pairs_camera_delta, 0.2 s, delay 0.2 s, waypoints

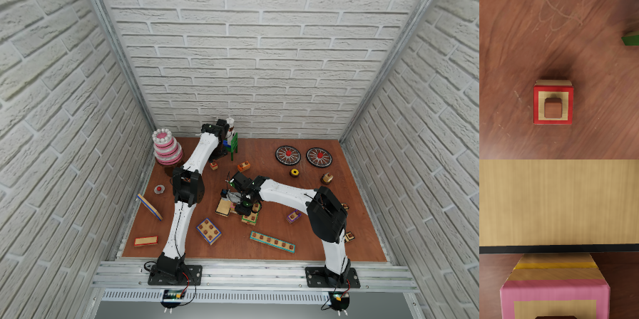R 7 225 899, -25 53 81, 31 -75 59, 45. L -126 -6 1000, -16 42 90, 82 -45 35, 55. Camera 889, 1 -62 -79

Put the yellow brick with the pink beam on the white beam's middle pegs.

R: position x=-1 y=-18 z=-22 rotation rx=+1.2 ry=-2.0 rz=+0.4 grip=+1 | L: position x=-7 y=+23 z=+30 rotation rx=+0.1 ry=+0.4 rz=+0.1 grip=-1
